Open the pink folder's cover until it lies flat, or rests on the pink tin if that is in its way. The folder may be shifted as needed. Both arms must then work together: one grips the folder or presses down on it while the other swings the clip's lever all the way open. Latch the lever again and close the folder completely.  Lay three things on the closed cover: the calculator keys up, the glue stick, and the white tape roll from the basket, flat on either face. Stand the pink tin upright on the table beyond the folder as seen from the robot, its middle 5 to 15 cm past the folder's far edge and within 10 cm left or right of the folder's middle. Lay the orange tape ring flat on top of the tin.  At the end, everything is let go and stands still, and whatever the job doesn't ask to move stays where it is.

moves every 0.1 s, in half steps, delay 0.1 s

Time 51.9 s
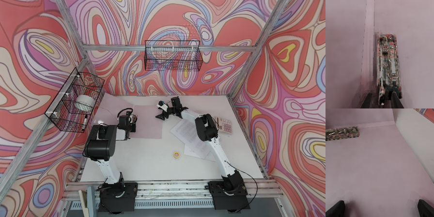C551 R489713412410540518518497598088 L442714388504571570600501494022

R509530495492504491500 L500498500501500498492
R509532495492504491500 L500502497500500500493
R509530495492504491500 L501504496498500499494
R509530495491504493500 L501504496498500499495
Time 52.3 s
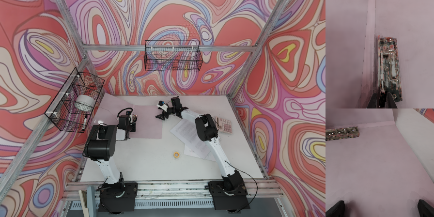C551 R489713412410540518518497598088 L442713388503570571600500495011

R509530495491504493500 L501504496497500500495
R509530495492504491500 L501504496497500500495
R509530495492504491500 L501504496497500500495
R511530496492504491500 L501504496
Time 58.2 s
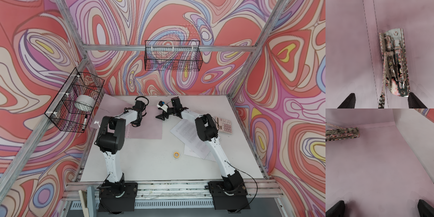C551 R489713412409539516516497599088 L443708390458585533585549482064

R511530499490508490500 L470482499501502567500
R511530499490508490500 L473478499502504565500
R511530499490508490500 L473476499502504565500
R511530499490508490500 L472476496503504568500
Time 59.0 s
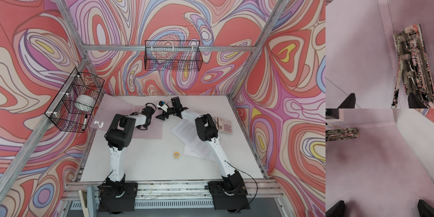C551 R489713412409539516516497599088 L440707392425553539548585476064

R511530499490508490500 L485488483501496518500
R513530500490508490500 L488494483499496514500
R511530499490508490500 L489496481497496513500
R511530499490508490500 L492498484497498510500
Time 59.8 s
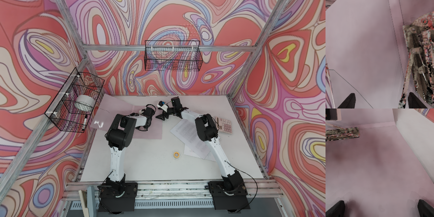C551 R489713412409539516516497599088 L438705391419546538540589478064

R511530499490508490500
R511530499490508490500
R511530499490508490500
R511530499490508490500
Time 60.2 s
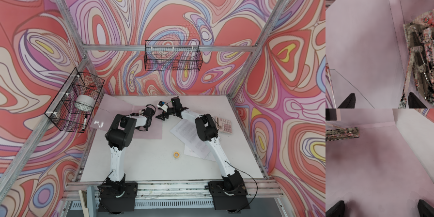C551 R489713412409539516516497599088 L438705391419545538539589477064

R511530499490508490500 L495484519
R511530499490508490500 L489466537
R511530499490508490500 L489458560
R511530499490508490500 L489458575
R511530499490508490500 L489474575
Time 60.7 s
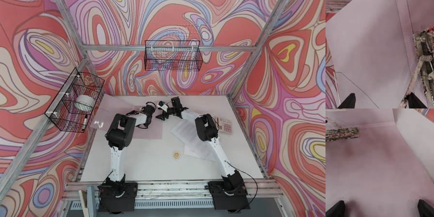C551 R489713412409539516516497599088 L438700396419545538539589478064

R511530499490508490500 L491490569
R511530499490508490500 L494498566494502498500
R511530499490508490500 L495502568495502496500
R511530499490508490500 L495506568
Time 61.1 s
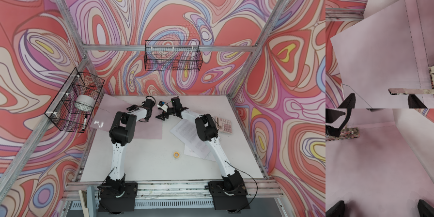C551 R489713412409539516516497599088 L438699406419544538538590479064

R511530499490508490500 L497510566
R511530499490508490500 L499512547497502495500
R511530499490508490500 L500516538497502495500
R511530499490508490500 L500516533497502495500
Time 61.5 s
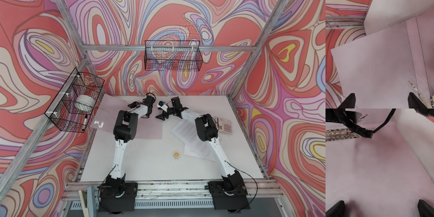C551 R489713412409539516516497599088 L438700414418544538538590478064

R511530499490508490500 L500516536
R511530499490508490500 L500514533
R511530499490508490500 L497508526
R511530499490508490500 L497508520
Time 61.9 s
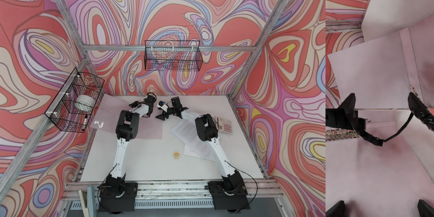C551 R489713412409539516516497599088 L439703418418544537538590477064

R511530499490508490500 L498510519
R513530500490508490500 L498514522
R511530499490508490500 L500516523
R511530499490508490500 L500514520502502494500
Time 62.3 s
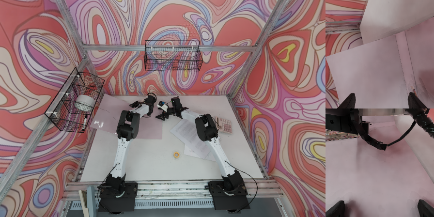C551 R489713412409539516516497599088 L440705418418544537538590477064

R511530499490508490500 L499506517502502494500
R511530499490508490500 L498502516502502494500
R511530499490508490500 L498502516502502494500
R511530499490508490500 L498502516502502494500
R511530499490508490500 L498502516502502494500
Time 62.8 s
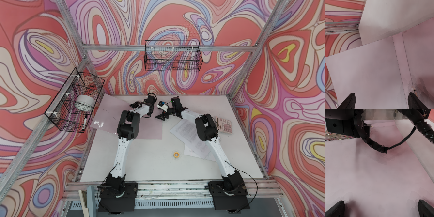C551 R489713412409539516516497599088 L440706419418544537538590476064

R511530499490508490500 L499502514502502494500
R511530499490508490500 L499502512
R513530500490508490500 L499502507
R511530499490508490500 L499502504
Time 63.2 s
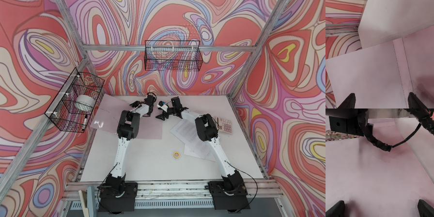C551 R489713412409539516516497599088 L440706420419546538539589477064

R511530499490508490500
R511530499490508490500
R511530499490508490500
R511530499490508490500
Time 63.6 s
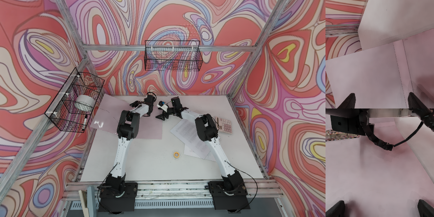C551 R489713412409539516516497599088 L440706421420546538540589477064

R511530499490508490500 L509492492
R511530499490508490500 L520484485
R511530499490508490500 L535488484
R511530499490508490500 L545494485
R511530499490508490500 L544508486
R511530499490508490500 L533526488
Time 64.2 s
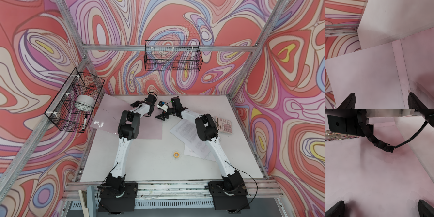C551 R489713412409539516516497599088 L443706421420547538541588477064

R511530499490508490500 L514524485
R511530499490508490500 L503512487
R513530500490508490500 L489500491
R511530499490508490500 L477500494
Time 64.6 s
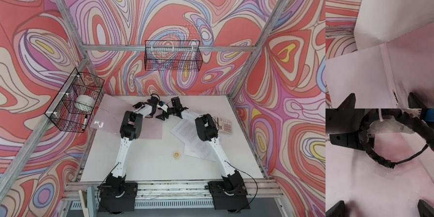C551 R489713412409539516516497599088 L445709420421547538541588477064

R511530499490508490500 L467500494
R511530499490508490500 L455502495
R511530499490508490500 L462502490
R511530499490508490500 L473502489493500499500
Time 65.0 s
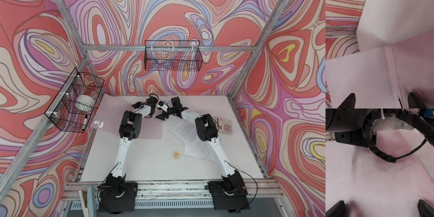C551 R489713412409539516516497599088 L442709422419545539540590480064

R513530500490508490500 L487486487493500499500
R511530499490508490500 L493468487491502498500
R511530499490508490500 L489450481493502499500
R513530500490508490500 L487434477493502499500
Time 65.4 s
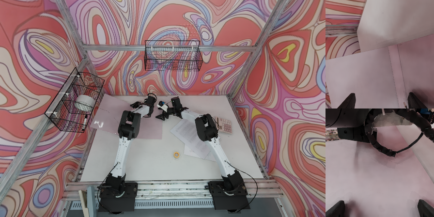C551 R489713412409539516516497599088 L440709422419545539540589479064

R511530499490508490500 L486422466
R511530499490508490500 L486414459
R511530499490508490500 L486422453
R511530499490508490500 L485434450
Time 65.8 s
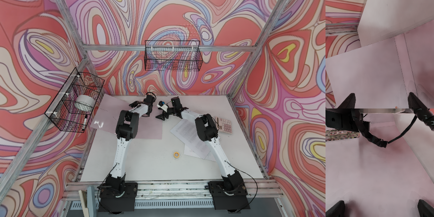C551 R489713412409539516516497599088 L439704419421548538541588476064

R513530500490508490500 L485450448
R513530500490508490500 L484458446502496504500
R512530501490508490500 L485464445503496505500
R510530500490508490500 L487464449506496505500
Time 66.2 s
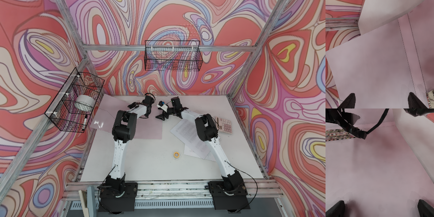C551 R489713412409539516516497599088 L438702412421549537541587473064

R510530500490508490500 L490464451510496503500
R512530501490508490500 L493464454513496503500
R512530501490508490500 L494468452513496503500
R512530501490508490500 L496472453513496503500
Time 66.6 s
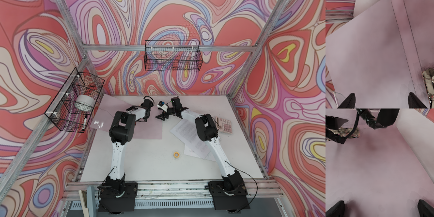C551 R489713412409539516516497599088 L436704405421549536541587471064

R510530500490508490500 L497478452513496503500
R512530501490508490500 L501480453513498503500
R512530501490508490500 L502478458512498504500
R512530501490508490500 L499482459506498505500
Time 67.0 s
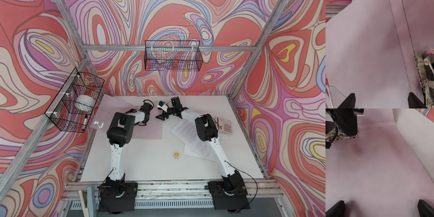C551 R489713411409539516516497599088 L435706399421549537542587474064

R512530501490508490500 L498482463505496507500
R512530501490508490500 L502478468509496505500
R512530501490508490500 L504478472509498505500
R512530501490508490500 L505482474509498505500
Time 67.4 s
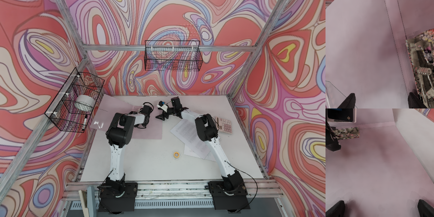C551 R489713411409539516516497599088 L435707395420549536542587474064

R512530501490508490500 L505486474508500503500
R512530501490508490500 L507490472
R510530500490508490500 L506494469
R512530501490508490500 L505494474
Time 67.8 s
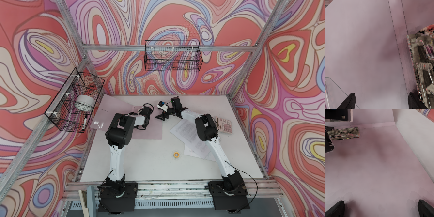C551 R489713411409539516516497599088 L435707394420547538541588478064

R512530501490508490500 L507494475
R512530501490508490500 L506494477
R512530501490508490500 L506494477
R512530501490508490500 L506494477
R512530501490508490500 L506494477
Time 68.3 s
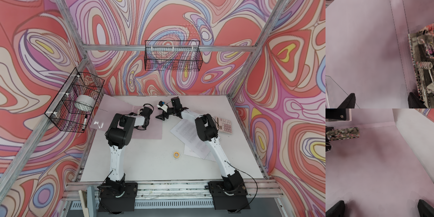C551 R489713411409539516516497599088 L435707393420546538541589479064

R510530500490508490500 L508496481
R510530500490508490500 L504496488
R512530501490508490500 L502496494
R512530501490508490500 L500498497
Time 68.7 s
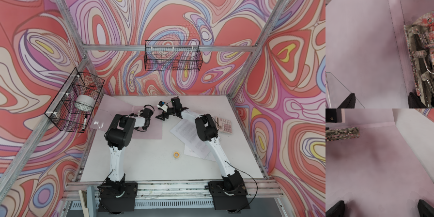C551 R489713411409539516516497599088 L436707391420546538540589478064

R512530501490508490500
R512530501490508490500
R512530501490508490500
R512530501490508490500
R512530501490508490500
R512530501490508490500
R512530501490508490500
R510530500490508490500 L503490500507498485500
R510530500490508490500 L507484498513498470500
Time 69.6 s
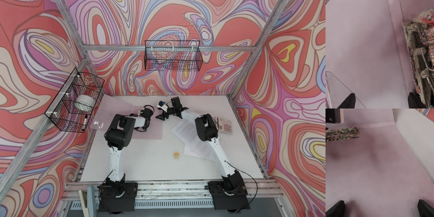C551 R489713411409539516516497599088 L436707391420546538540589477064

R510530500490508490500 L508478496521498458500
R512530501490508490500 L510474497525496451500
R512530501490508490500 L506478499528494448495
R512530501490508490500 L501484498528494448495
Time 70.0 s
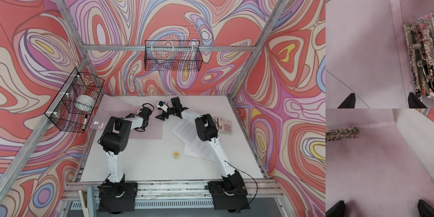C551 R489713411409539516516497599088 L438703388430558542556581483063

R512530501490508490500 L496490489529494447492
R512530501490508490500 L493490487530496445492
R512530501490508490500 L490488484533496445492
R512530501490508490500 L488484486536496444492
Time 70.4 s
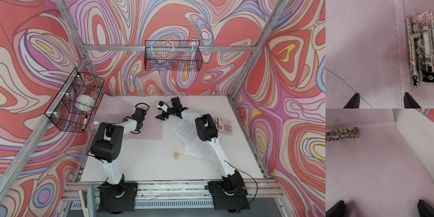C551 R489713411409539516516497599088 L436702382445570545575565492052

R512530501490508490500 L489484489538496446492
R512530501490508490500 L490482490538498446492
R512530501490508490500 L492480494538498446492
R510530500490508490500 L492476494538498446492
